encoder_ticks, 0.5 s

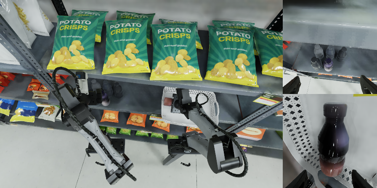R joints 14 58 27 -24 1 107, 254 -171 80, 56 12 -82, -83 10 -55, 71. L joints 41 40 66 -68 34 25, 191 271 322, 84 -2 -55, -1 -100 2, 93. Camera -182 32 928, 50 0 -86, 1 -100 0
2204,2710,2354,1779,2059,3265,71,2515,2507,2801,1278,2439,2333,93

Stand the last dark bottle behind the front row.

2191,2745,2367,1776,2045,3263,71,2515,2507,2801,1278,2439,2333,93
